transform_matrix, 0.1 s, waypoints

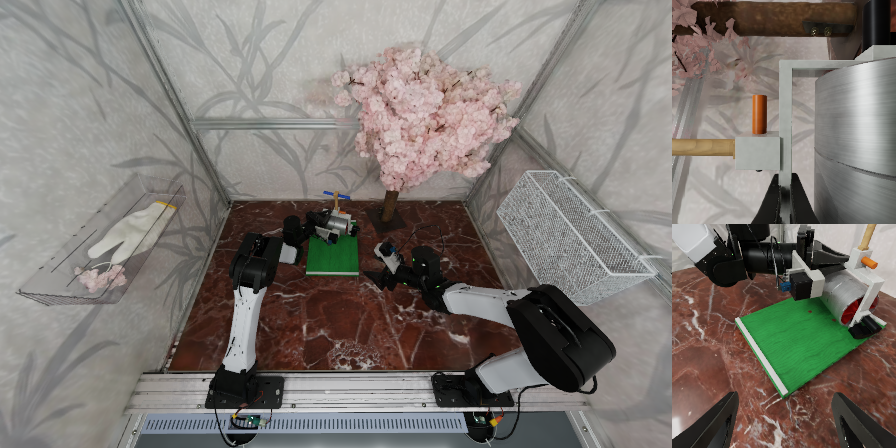R 330 -62 122, 53 75 -41, 82 -58 0, 67. L 571 85 113, 71 -70 2, 2 -1 -100, 8. Camera -54 58 797, 64 0 -77, -1 -100 0
right matrix: 0.237 0.817 0.526 0.330 0.329 -0.577 0.748 -0.062 0.914 -0.005 -0.405 0.122; gripper: 0.067
left matrix: -0.702 0.021 0.712 0.571 -0.712 -0.008 -0.702 0.085 -0.009 -1.000 0.020 0.113; gripper: 0.008

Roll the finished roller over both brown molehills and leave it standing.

right matrix: 0.239 0.819 0.522 0.330 0.326 -0.574 0.751 -0.062 0.915 -0.010 -0.404 0.121; gripper: 0.068
left matrix: -0.705 0.004 0.709 0.566 -0.709 -0.007 -0.705 0.090 0.002 -1.000 0.008 0.113; gripper: 0.000
